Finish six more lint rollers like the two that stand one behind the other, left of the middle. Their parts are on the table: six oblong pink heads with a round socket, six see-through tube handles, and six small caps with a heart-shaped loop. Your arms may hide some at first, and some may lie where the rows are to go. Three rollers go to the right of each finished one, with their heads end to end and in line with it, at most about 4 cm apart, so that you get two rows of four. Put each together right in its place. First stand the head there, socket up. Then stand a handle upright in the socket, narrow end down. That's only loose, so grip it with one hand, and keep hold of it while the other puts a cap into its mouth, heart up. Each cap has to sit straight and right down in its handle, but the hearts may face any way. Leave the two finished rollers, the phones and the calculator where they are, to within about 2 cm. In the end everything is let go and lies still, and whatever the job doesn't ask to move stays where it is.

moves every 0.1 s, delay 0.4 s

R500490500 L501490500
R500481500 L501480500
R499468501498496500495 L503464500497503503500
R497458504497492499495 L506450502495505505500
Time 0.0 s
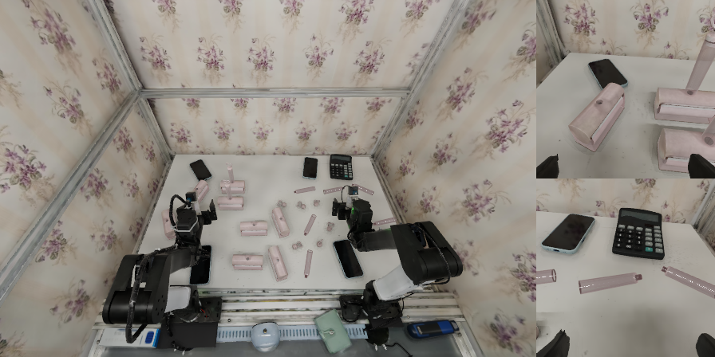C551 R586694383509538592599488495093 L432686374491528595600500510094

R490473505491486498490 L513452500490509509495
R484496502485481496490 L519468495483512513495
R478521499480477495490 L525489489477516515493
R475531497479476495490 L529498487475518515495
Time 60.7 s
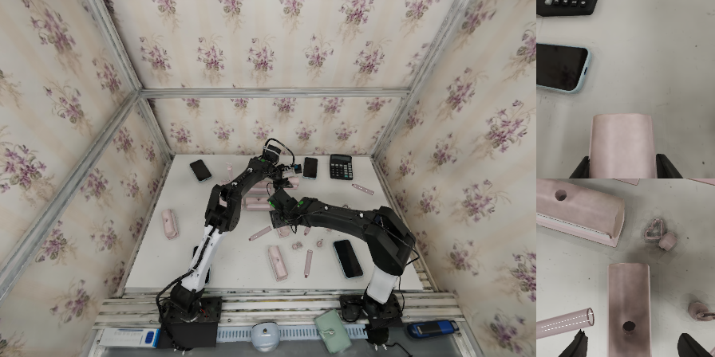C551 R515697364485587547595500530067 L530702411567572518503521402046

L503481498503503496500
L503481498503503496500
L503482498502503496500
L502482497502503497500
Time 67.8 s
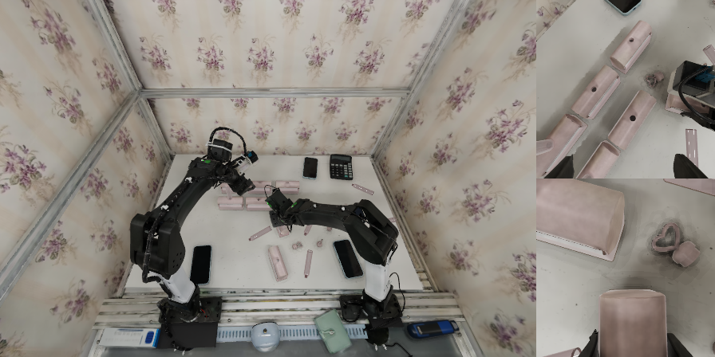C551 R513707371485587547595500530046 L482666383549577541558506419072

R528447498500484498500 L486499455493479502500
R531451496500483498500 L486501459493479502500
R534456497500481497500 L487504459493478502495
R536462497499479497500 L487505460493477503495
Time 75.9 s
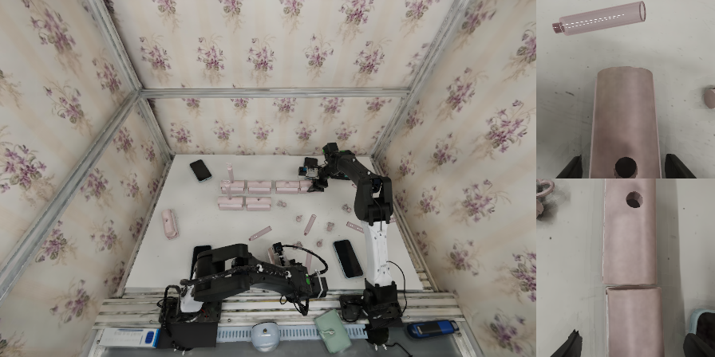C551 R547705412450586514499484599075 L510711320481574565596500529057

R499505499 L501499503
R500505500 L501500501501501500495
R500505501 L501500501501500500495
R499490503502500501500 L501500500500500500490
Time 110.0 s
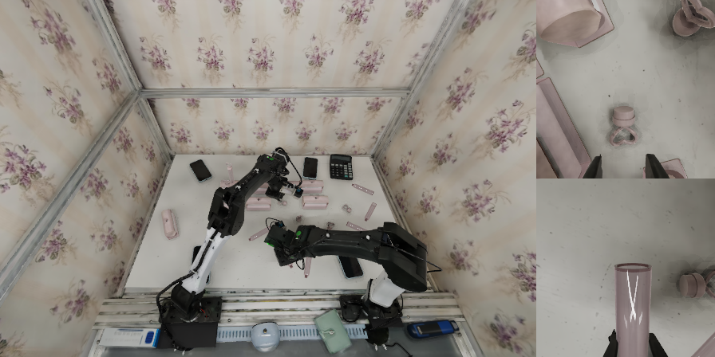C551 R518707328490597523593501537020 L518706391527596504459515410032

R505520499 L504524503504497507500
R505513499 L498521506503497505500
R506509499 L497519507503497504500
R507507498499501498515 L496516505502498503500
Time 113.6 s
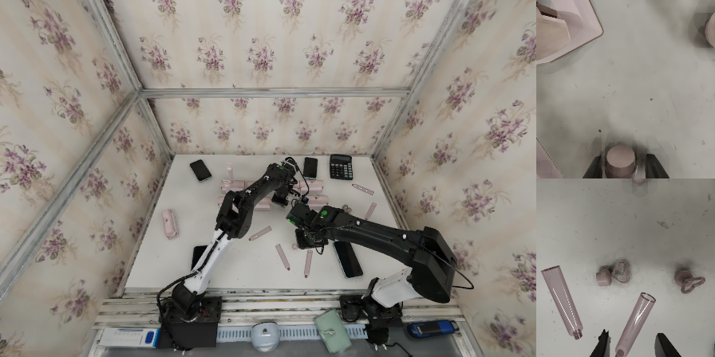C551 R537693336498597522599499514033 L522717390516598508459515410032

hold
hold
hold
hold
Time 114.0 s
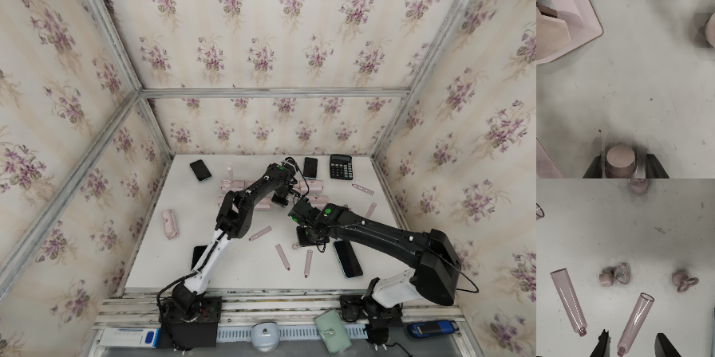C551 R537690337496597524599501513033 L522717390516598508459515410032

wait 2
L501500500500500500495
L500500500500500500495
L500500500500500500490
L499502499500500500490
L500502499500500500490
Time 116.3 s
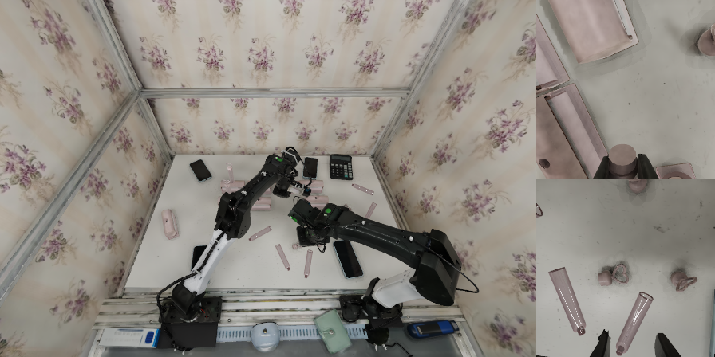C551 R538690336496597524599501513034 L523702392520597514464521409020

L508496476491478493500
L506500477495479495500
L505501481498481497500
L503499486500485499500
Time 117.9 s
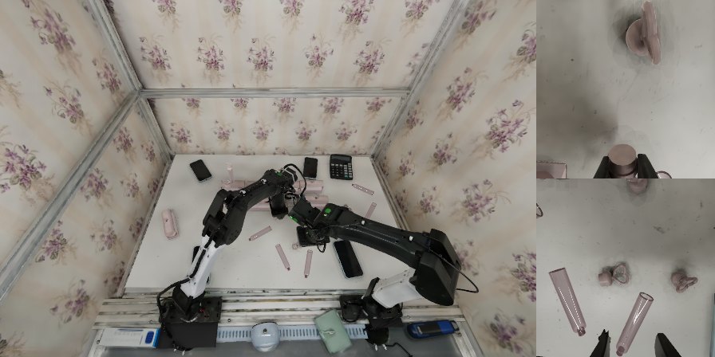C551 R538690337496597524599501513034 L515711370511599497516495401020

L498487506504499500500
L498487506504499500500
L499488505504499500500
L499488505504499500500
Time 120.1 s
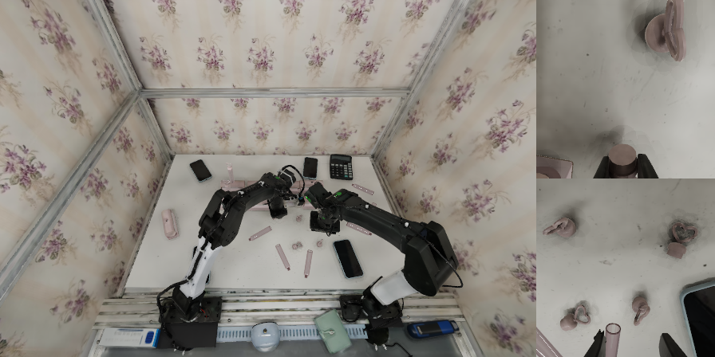C551 R553694349502598518599501485040 L514712372512599505520502402020

R513511507492508504500 L499514496497500501510
R514512508493509504500 L499510497
R511512508493508504500 L499509497
R510512508493508505500 L497492497
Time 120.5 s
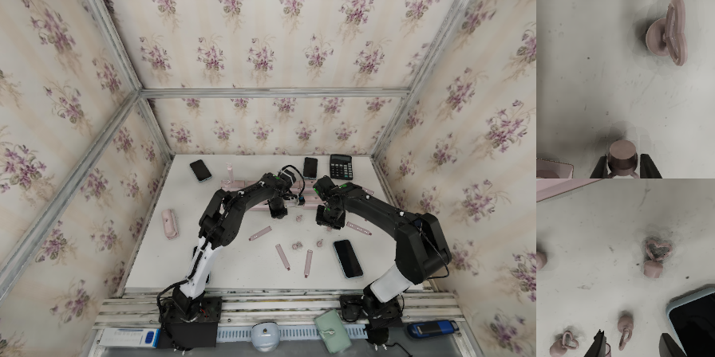C551 R560697355503599511596500472040 L514713372513599504520502402029

R511512508494508504500 L496476496
R505508502495505504500 L496472496
R498504499497501504500 L498461497
R495502496497500504500 L498454497502499497500
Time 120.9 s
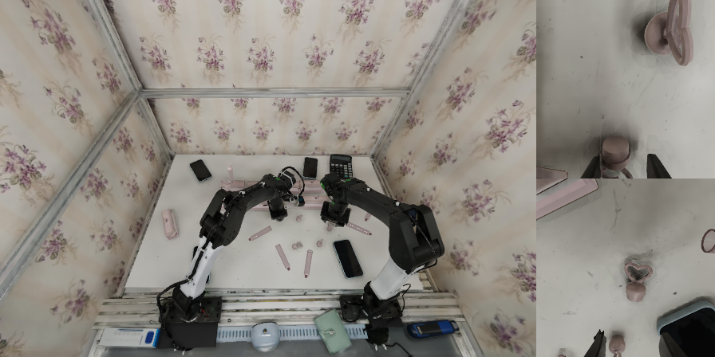C551 R567701360503600505592499461040 L514715372512599503520501402034

R494501495497499503500 L503452488504493495500
R495501495497499503500 L507453478506488493500
R495501495497500503500 L505462470507481493508
R495502494497500503500 L506473466507478493508
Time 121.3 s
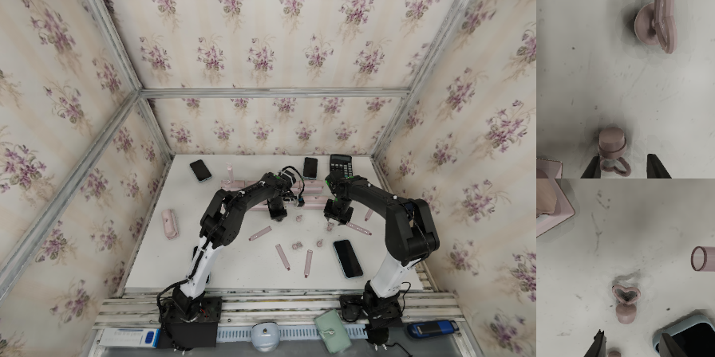C551 R571704362502600502590499456040 L513713370510599500520498402034

R496502494497500502500 L494481474508474493508
R498501495 L482483484510471493500
R499501496 L470481496511472493506
R500501497 L465477504512474493505
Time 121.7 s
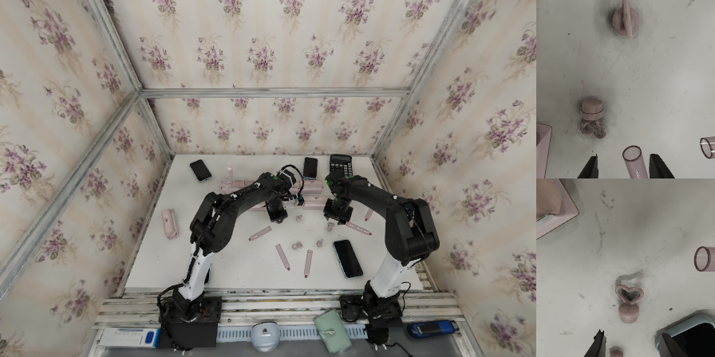C551 R570704363501600502590500456040 L512704362513599503530498405039

R500501497 L467477510512478494500
R500501498 L463478512511479495500
R500500498 L461479512510481496500
L458480510510482497500
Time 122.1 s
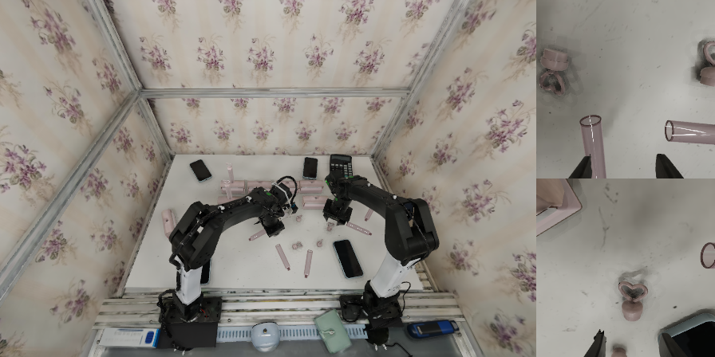C551 R569704362499600501590501456040 L506704351514599508550500414048

L456479511510482498508
L456480510509483498508
L455481510509483498500
L454482508509483499500
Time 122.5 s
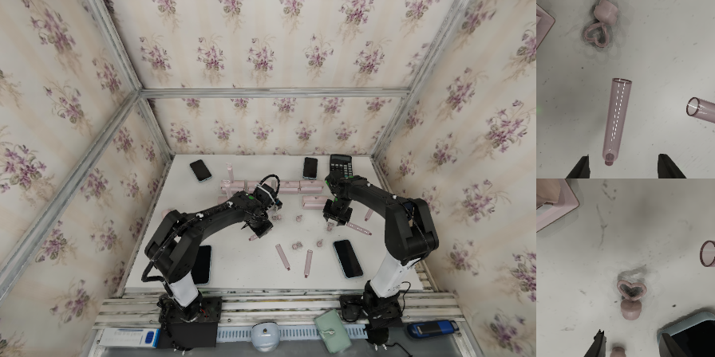C551 R569704362499600500590501456040 L494700351515597516566502425049

L453483507509483499500
L454483507508484500500
L453484506508483500508
L453486504508483500508
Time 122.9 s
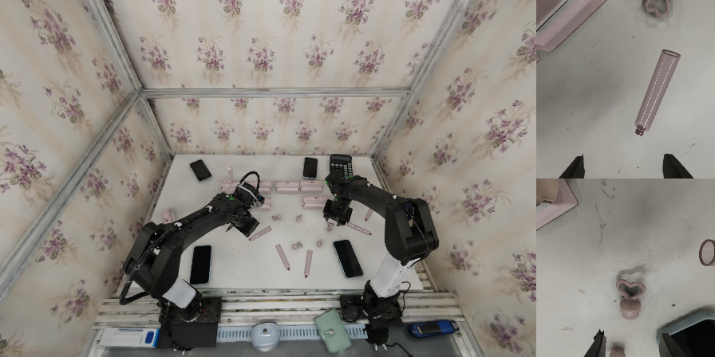C551 R569704362499600500590501456040 L479697352514596523578504438057

L454488501507483500505
L454488501507483500500
L453488502508482500500
L457489501507484500500
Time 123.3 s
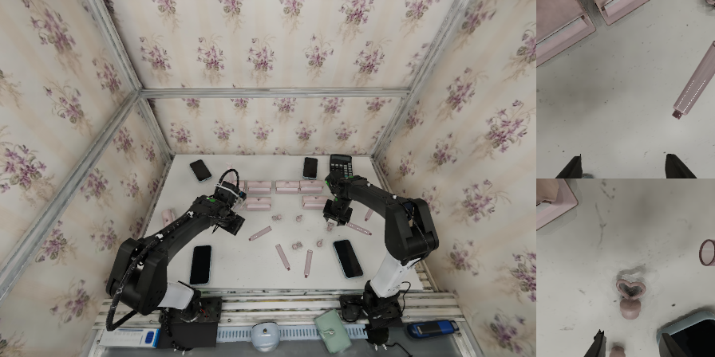C551 R569704362499600500590501456040 L465695353511595529588505452062

L457490501507483500500
L457489502507483500500
L460491502507485500500
L459491504508484500500
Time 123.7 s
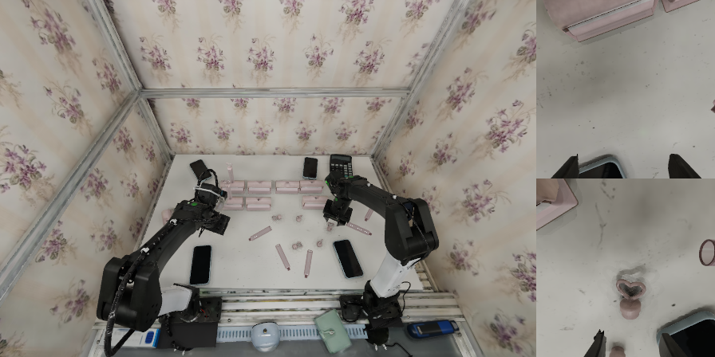C551 R569704362499600500590501456040 L451693352506594534595505469065

L458491505508484500500
L462491506508486500500
L461492507508486501500
L459493508508486501500
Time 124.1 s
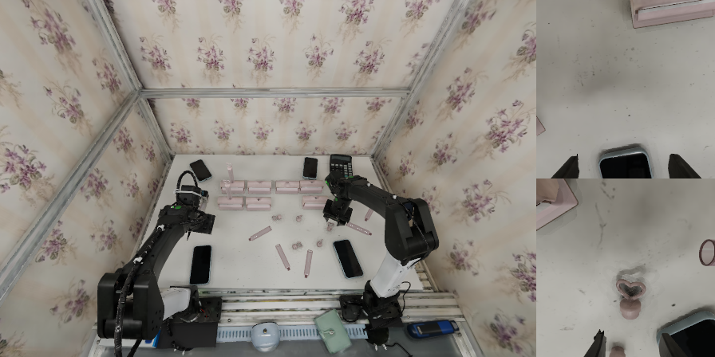C551 R569704362499600500590501456040 L437693351500593537599505488065

L460494509508486501500
L459498510508486501500
L462502510507487501500
L464502510507487501500
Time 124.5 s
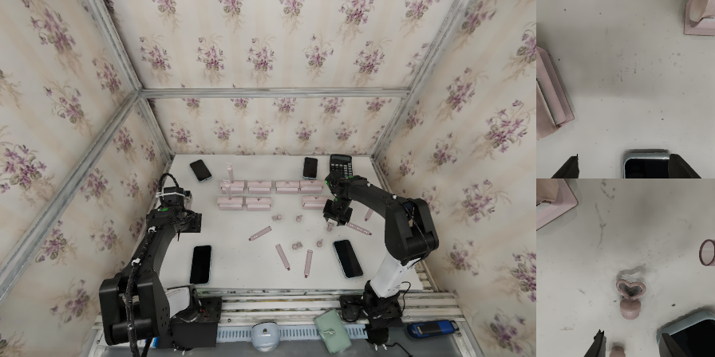C551 R569704362499600500590501456040 L425693351494592539600504506065

L469502510507489501500
L474500511507490501500
L478500510507491501500
L481500509506492502500
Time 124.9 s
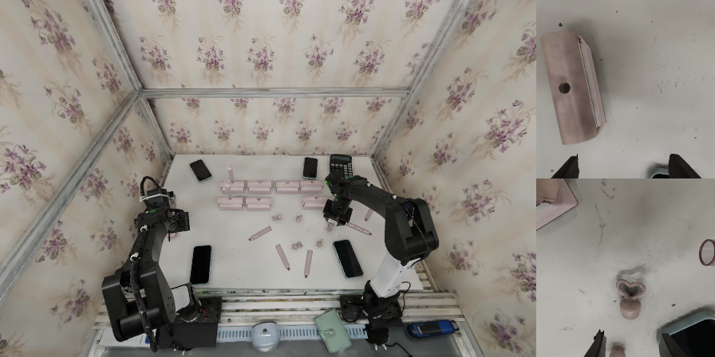C551 R569704362499600500590501455040 L413694352489591540597502523065

L485498508506494502500
L486497508505495502500
L486497507505495502500
L486498507505494502500
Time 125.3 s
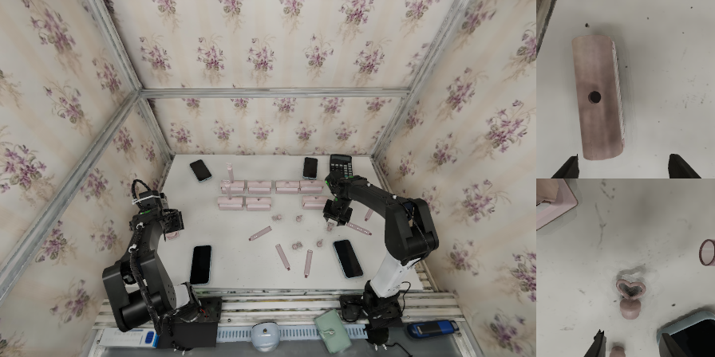C551 R569704362499600500590501455040 L406697353486590541595501532065

L487498506505494502500
L487499506505494502500
L489497505504495502500
L490495505504496502500
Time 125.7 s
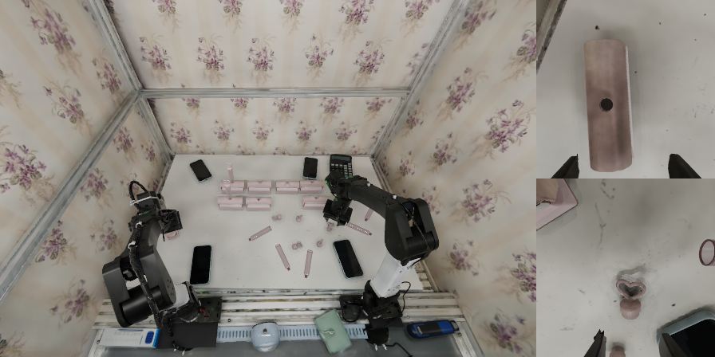C551 R569704362499600500590501455040 L403699354484590541593500536065

L492494505504497502500
L493494505504498503500
L493494505504498503500
L494494504503498502500
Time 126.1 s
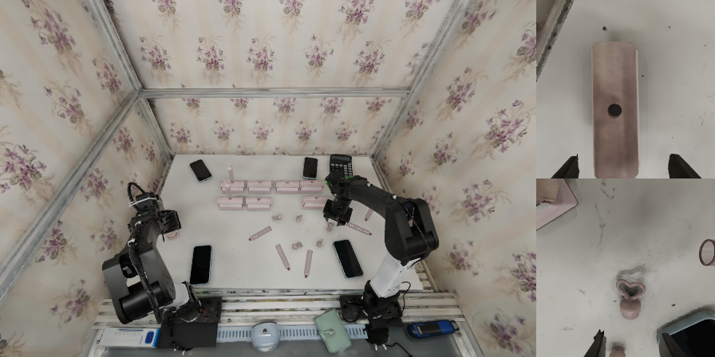C551 R569704362499600500590501455040 L402700354483589541592499539065

L494494503503498502500
L495495502502499502500
L497496502
L498497501
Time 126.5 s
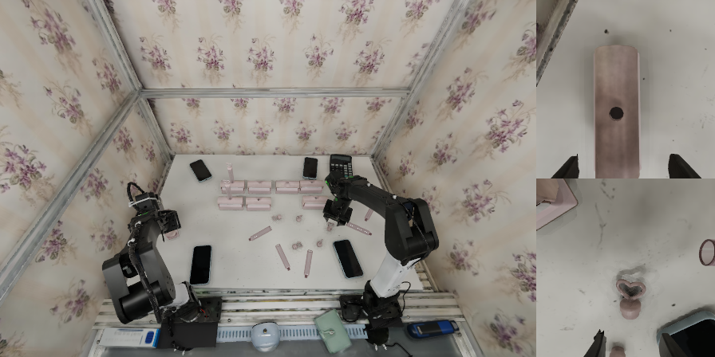C551 R569704362499600500590501455040 L401700355483589543592499540065

L499497500
L500498500
L500498500
L500498500
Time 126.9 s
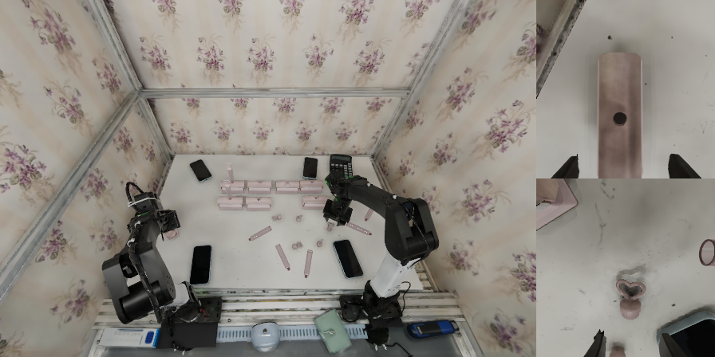C551 R569704362499600500590501455040 L400699355482588544591499541065

L500498500
hold
hold
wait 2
L498506503
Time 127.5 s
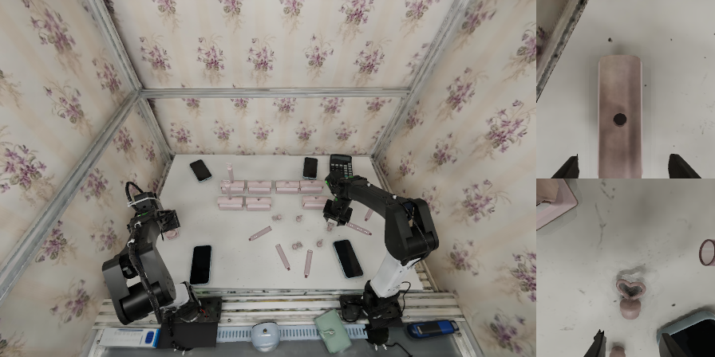C551 R569704362499600500590501455040 L400699355481588545591499541065

L495512506
L493521511
L492529513
L493530513
L494525513
L495518512
L496515510
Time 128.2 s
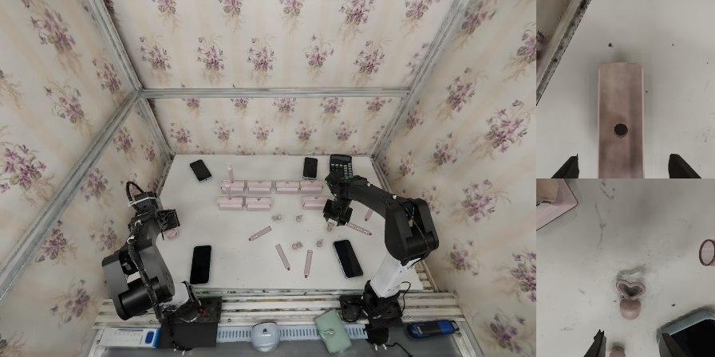C551 R569704362499600500590501455040 L399701357481587545591499541065

L499512506501501500495
L500510503500501500495
L501508500499500500490
L502508500499501499490
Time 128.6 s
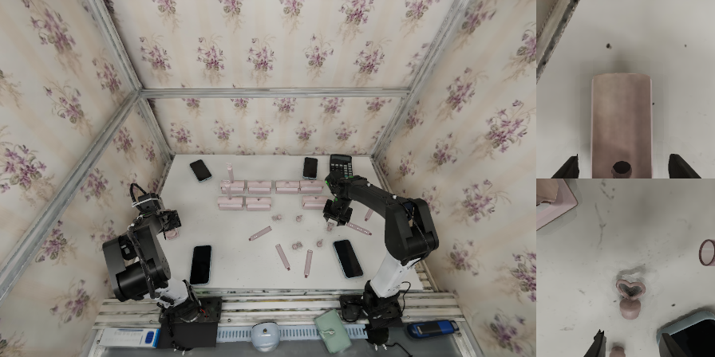C551 R569704362499600500590501455040 L397708361481588544591499541065

L502508499498500499490
L502508499498500499490
L502508499498501499490
L501506498499500499490
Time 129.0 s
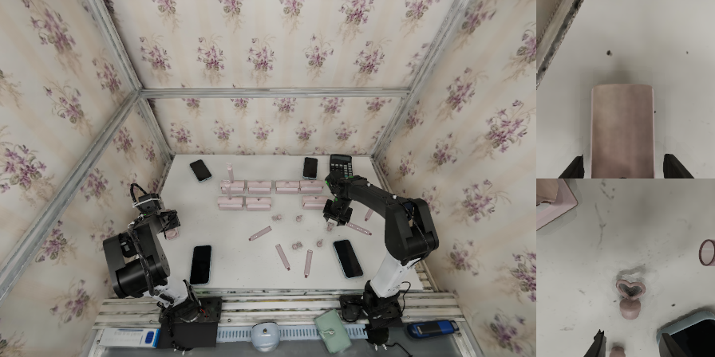C551 R569704362499600500590501455040 L396708362480587546591499541055

L501505498499500499495
L502505498498500499495
L502505497498500499495
L502505497498500499505
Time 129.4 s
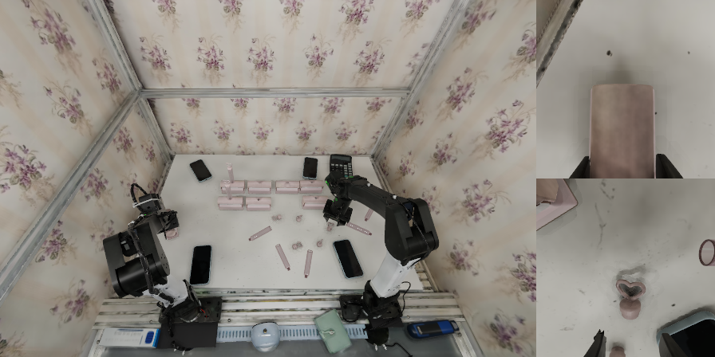C551 R569704362499600500590501455040 L396709362480587546591499541046

L502505497
L503505498
L502487497
L503468497
L510454494498504499500
L516442493499507500500
L528436493501511502500
L539438490501515502500
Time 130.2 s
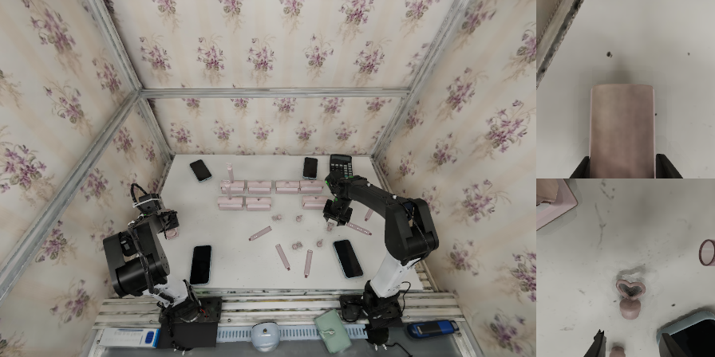C551 R569704362499600500590501455040 L396709362481587545591499541046

L549444486500517501500
L552447483500518500500
L550453484500518500500
L546457486501517500500
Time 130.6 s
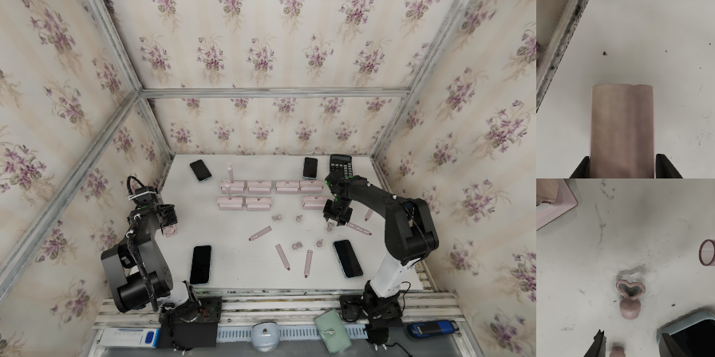C551 R569704362499600500590501455040 L401696360483588544593500536046

L541462487501516500500
L541465489501516500500
L542464490502517500500
L540465492503517499500
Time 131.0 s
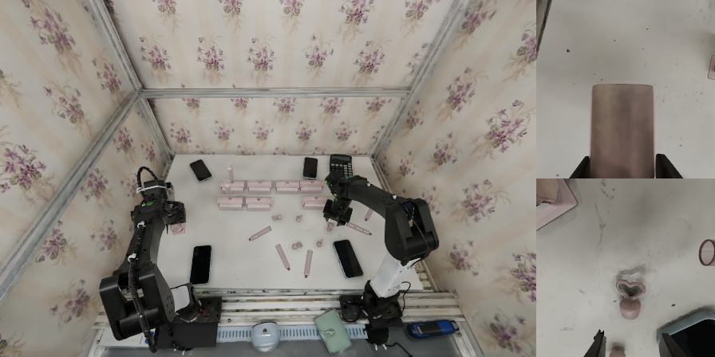C551 R569704362499600500590501455040 L416684356490589545598501519046

L541465493503518499500
L542465494504519499500
L539467495504518499500
L540470496504518499500
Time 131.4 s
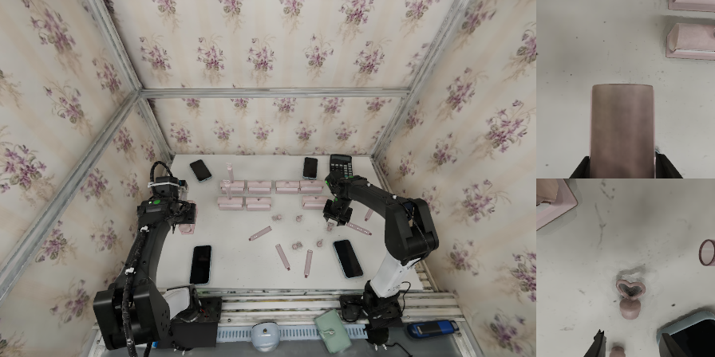C551 R569704362499600500590501455040 L429678353498590544600501502046

L541471498503519499500
L536474499503517499500
L537477502503518499500
L539480503503519499500
